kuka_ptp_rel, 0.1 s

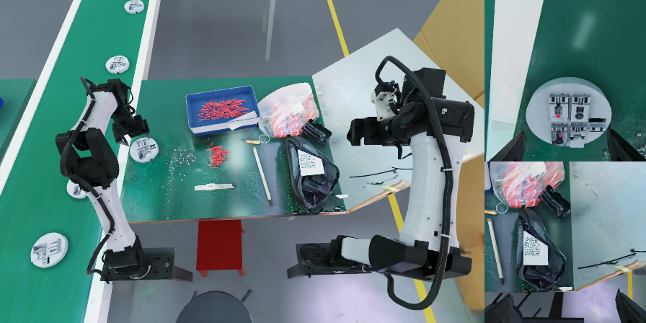R joints -13 78 99 -85 -6 -11, 274 -353 299, 45 1 -89, -1 -100 -1, 92. L joints 8 131 114 -74 1 -14, 437 369 58, -1 -1 -100, 37 -93 1, 73. Camera -82 -19 855, 46 0 -89, -3 -100 -1

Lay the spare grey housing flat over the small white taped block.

L: PTP_REL {A1 -0.07, A2 0.02, A3 0.00, A4 0.03, A5 0.00, A6 -0.05}
L: GRIP(73.7)
